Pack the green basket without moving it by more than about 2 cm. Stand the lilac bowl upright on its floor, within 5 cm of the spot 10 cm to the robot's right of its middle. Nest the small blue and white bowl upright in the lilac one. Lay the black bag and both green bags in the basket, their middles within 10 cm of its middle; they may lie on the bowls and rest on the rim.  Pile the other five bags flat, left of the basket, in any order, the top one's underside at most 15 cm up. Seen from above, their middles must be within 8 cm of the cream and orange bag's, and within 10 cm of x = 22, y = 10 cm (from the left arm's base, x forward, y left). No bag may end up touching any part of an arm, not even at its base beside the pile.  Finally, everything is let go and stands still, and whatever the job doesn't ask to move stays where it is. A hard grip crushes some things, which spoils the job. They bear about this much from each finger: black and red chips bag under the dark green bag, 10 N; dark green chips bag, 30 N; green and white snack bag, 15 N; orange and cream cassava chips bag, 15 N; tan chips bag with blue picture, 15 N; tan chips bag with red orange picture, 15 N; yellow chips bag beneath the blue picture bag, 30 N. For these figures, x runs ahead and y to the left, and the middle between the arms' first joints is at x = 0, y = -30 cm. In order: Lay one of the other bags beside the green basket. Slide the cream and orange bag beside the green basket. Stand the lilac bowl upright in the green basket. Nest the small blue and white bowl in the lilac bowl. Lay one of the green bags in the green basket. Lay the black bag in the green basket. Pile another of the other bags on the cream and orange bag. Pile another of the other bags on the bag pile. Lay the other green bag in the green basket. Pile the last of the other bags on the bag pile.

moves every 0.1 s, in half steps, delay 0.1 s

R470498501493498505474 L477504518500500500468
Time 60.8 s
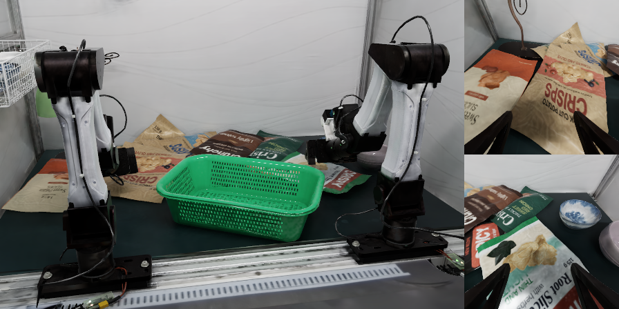C520 R570609535484548586598503517088 L421607508484545588597493521088

R438496502487496512474 L452508535500500500468
R443494504489496511486 L456504535500500500483
R438490506488498513500 L451492548505502502500
R438494506485500515500 L451486555508506503500
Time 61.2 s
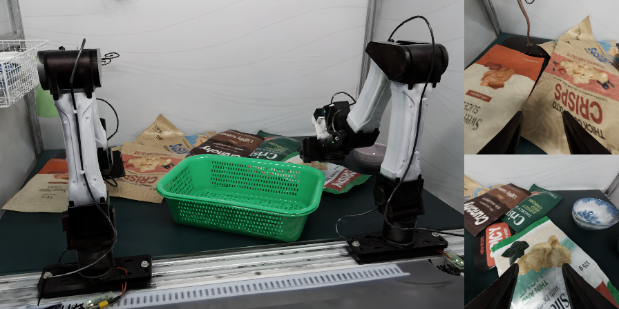C520 R562608535478551583598507521063 L415610511482548586597492524056

R421494507481498517500 L435494563505506502500
R433496506485498515500 L446494553505506502500
R436502503480500515500 L450492551503508503500
R433506500476500516500 L447498550502508504500
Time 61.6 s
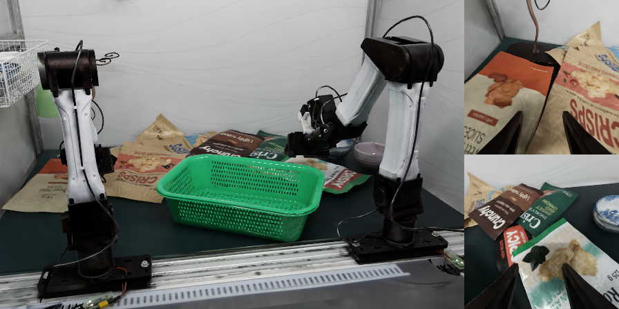C520 R551607536472554579596515524063 L406610518482546587597492525056

R415500503475498519500 L434506555499506503500
R432498502481498517500 L448508541496506502500
R435502499479498517500 L446512533490506502500
R432506498475496519500 L441516529484506504500
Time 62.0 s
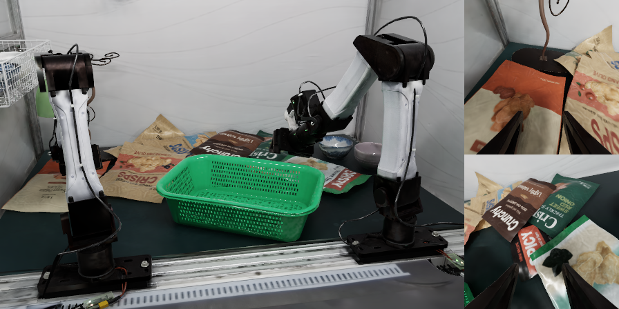C520 R540607537466559573594525523063 L396611525481546587597493525056

R416504500472492522500 L423520534480506504500
R430500499477494518500 L440522523482504503500
R427502496474492521500 L451526518481506501500
R422506493469490526500 L459528517481506501500
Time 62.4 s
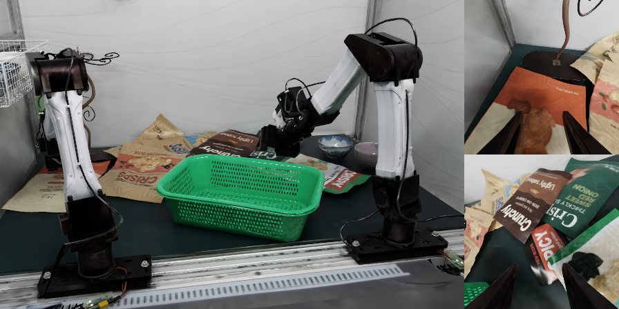C520 R529607537459563566591535523063 L385611531480551584597497525056

R427506496472490522500 L465524519483506501500
R421506492468488526500 L476516510489504500500
R416506491463486530500 L492512501493504499500
R404504492459484536500 L498512501495504498500
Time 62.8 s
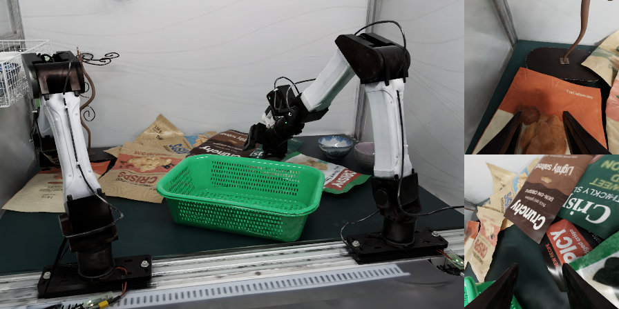C520 R518608538449566556585548521063 L380614533480556581597499525056

R398504490457482537500 L496508502
R396500484459482536500 L497504503
R394494483460484534500 L495502504
R411492483467486529500 L495502504
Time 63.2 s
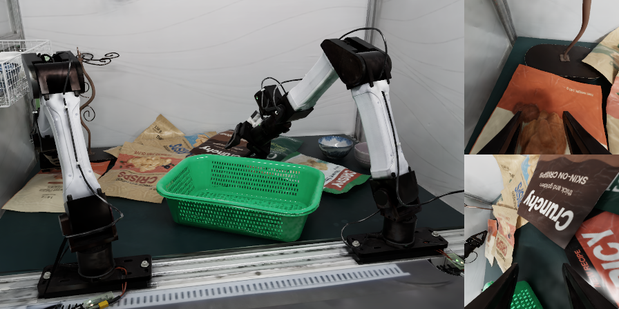C520 R504609539435564540574566516063 L380615532480557580597499525056

R411486485468486526500 L494502507
R410486487468488526500 L494500507
R403484490468488526500 L494500507
R400482487469486526500 L494502507
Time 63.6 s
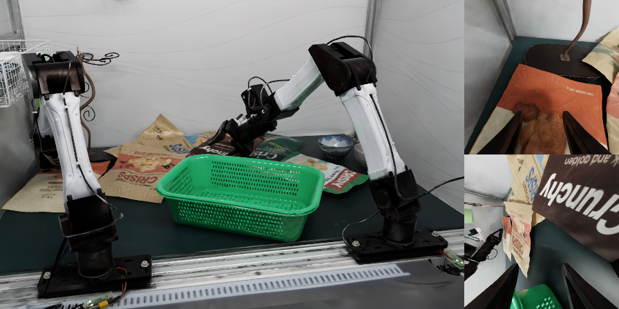C520 R490608539424559528563577510063 L380615532481557580597499524056

R401482485469486524500 L494500507
R404480488469486524500 L494500507
R426486487475490517500 L494500507
R438504487476490514500 L494500507
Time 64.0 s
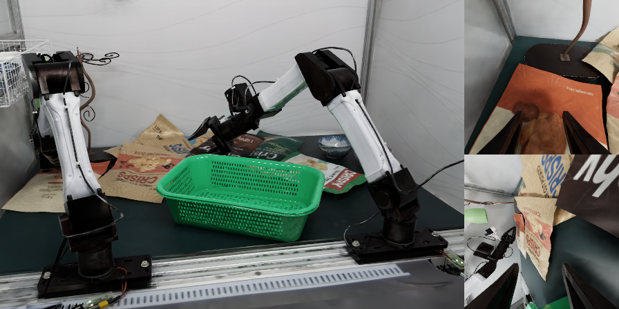C520 R475605539416552517553585503063 L380615532481557580597499524056

R447520487479492511500 L494500507
R449528491481492512500 L495500504
R455526490485492511500
R466518490491494510500
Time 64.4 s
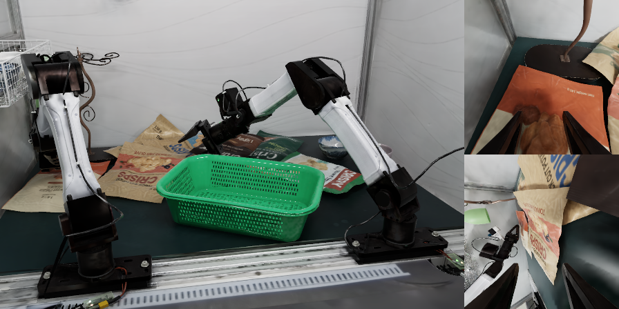C520 R468609539414549510549587495063 L380615533481557580597499524056

R474506494498496510500
R480502498501496508500
R484506498501496508500
R485514495500496506500
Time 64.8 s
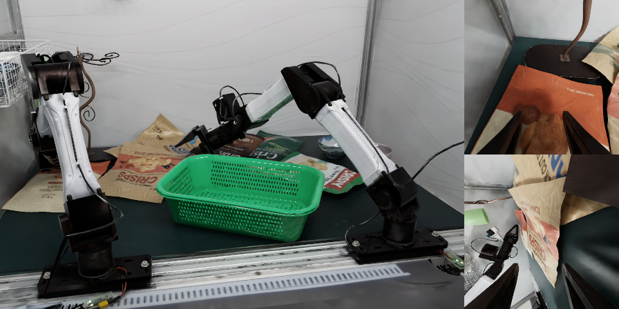C520 R466611538413548508547588493063 L380615533482557580597499523056

R485518495500496504500
R487518495500496504500
R489514494
R489508494502496504500
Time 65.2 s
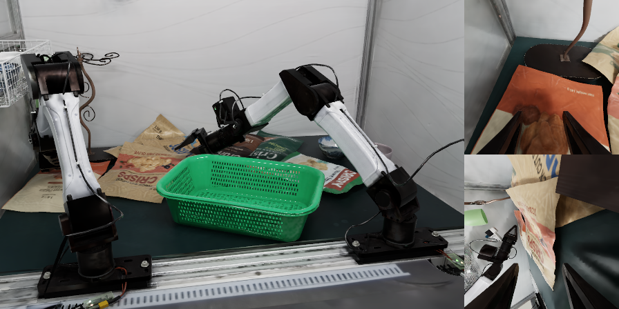C520 R465614539412547508547588492063 L380615533482557580597499523056

R489504494502496504500
R488504492
R490504491
R490504491
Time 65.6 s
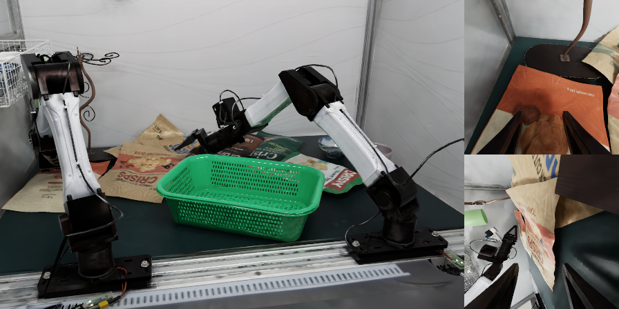C520 R465614539412547508546588493063 L380615533482557580597499523056

R490506491
R490506491
R490506491
R490506491
R490506491
R490506491
R492506492
R496504495
hold
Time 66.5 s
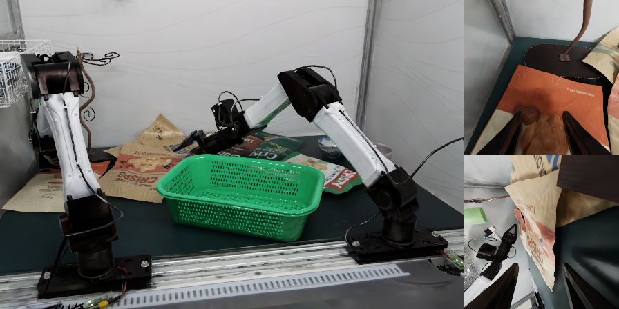C520 R464615538412546507546589493063 L380615533482557580597499523056

hold
hold
hold
hold
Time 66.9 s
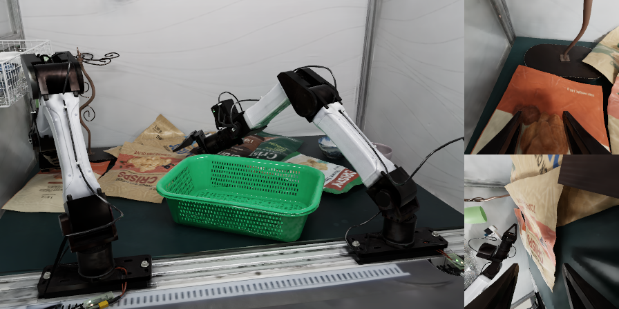C520 R464615538411546506545589494063 L380615533482557580597499523056

R501506502
R501512502
R501516502
R501520502
R503520501
R502518499
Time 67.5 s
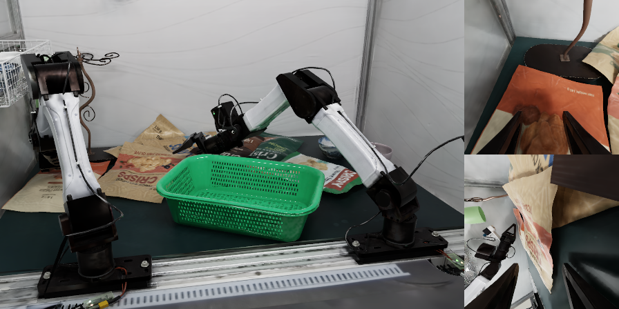C520 R464617538411546506545589494063 L380615533482557580597499523056

R502518499
R502520499
R504524498
R504528498
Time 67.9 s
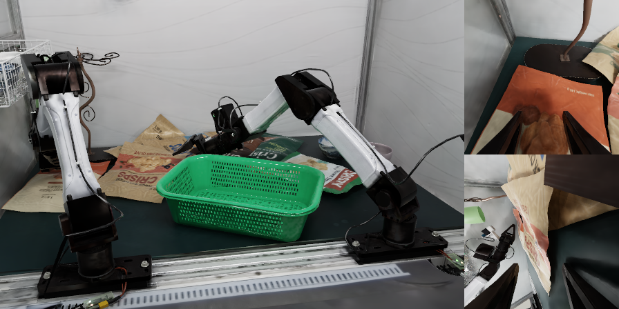C520 R463618538411545507545589495063 L380615533482557580597499523056

R504528498
R503526497
R505530496
R507536495
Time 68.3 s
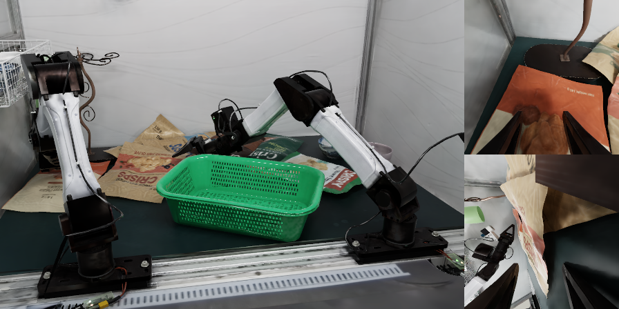C520 R463619538410544507543590496062 L380615533482557580597499523056

R508540494496500495500
R508546494495500493500
R510552494492502492500
R500500500500500500500
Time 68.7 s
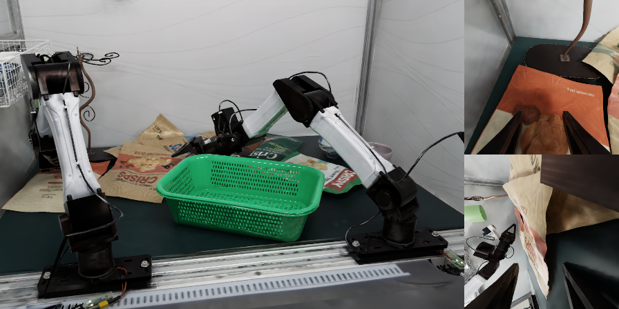C520 R462619539409541507541591498062 L380615533482557580597499523056

R500500500
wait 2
R491508499
R480514499
R472514501
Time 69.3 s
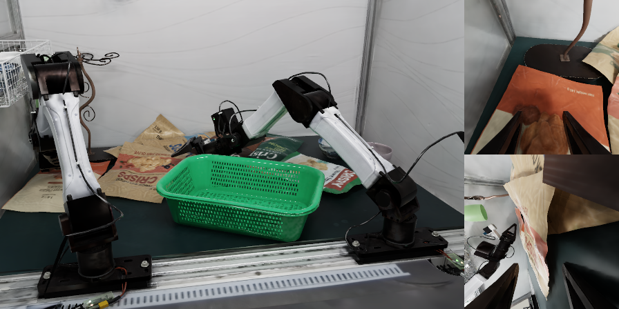C520 R461619539409540507540591498062 L380615533482557580597499523056

R467514498
R465514499
R465514499498502494500
R461512501498504494500
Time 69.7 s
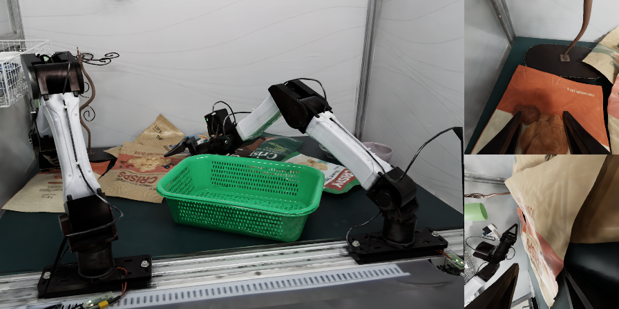C520 R456619539408539506539592500062 L380615533482557580597499523056

R460510502496504495500
R473510503496504495500
R488510503495504493500
R500512504497506493500
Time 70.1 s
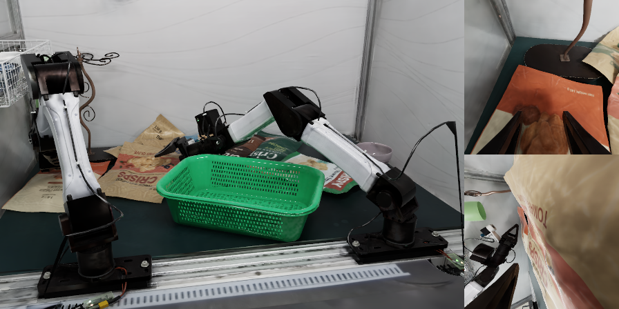C520 R449619538408539505539592500062 L380615533482557580597499523056

R502502506505504496495
R502492506513500499495
R502476504523496503494
R502460504534492508494
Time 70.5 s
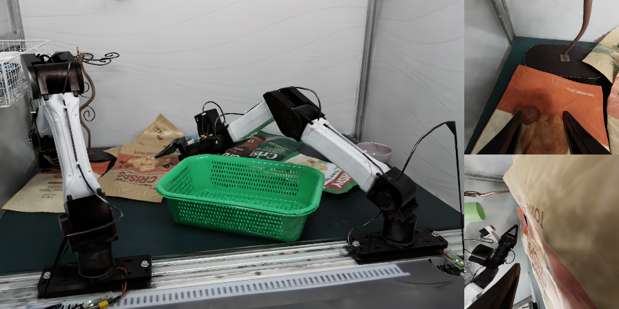C520 R449619538408539505539592501057 L380615533482557580597499523056

R502452504536490509494
R500440506535490512494
R500440506528494510494
R499440507521496509494
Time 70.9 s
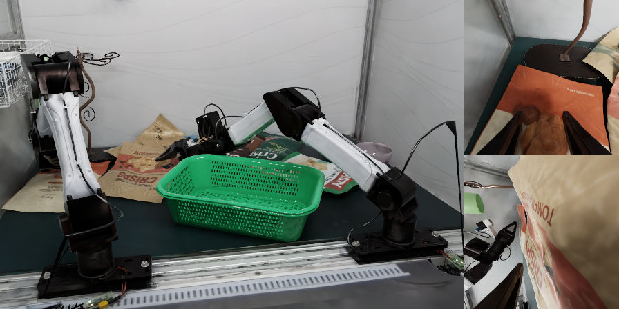C520 R449620538408538505538592512048 L380615533482557580597499523056

R499440507516498508494
R499436509516498508494
R499436509515498509494
R499436507515498509494
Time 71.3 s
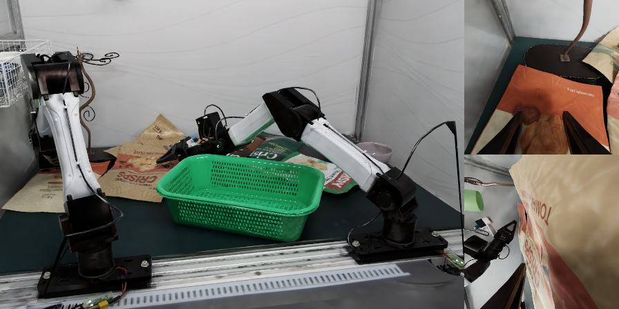C520 R450620538407537505538591514040 L380615533482557580597499523056

R499436507514498507494
R499438507514498507494
R499438507512498508494
R499438507512500508495
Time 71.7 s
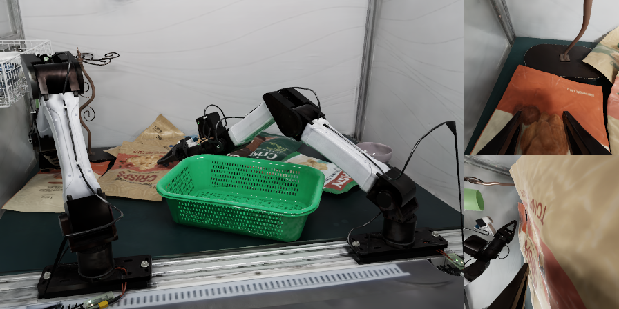C520 R449620538407537505538591515031 L380615533482557580597499523056

R499438507512500508500
R499438507512500508500
R499438509512500508500
R499438509512500508500
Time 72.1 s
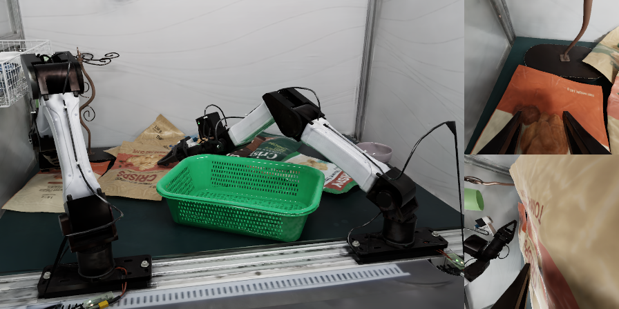C520 R450620538407537505537591515028 L380615533482557580597499523056

R497440508512500508500
R499450507511500506500
R500456506509500505500
R500458506509500505500
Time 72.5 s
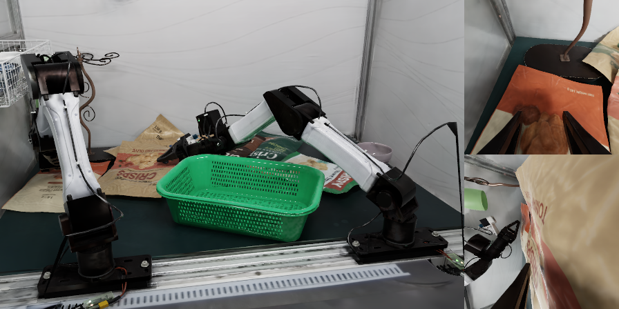C520 R449618538407536506536592517028 L380615533482557580597499523056

R500458506509500505500
R500458504509500505482
R500458504509500505482
R500456504509500505491
R500460506508500503500
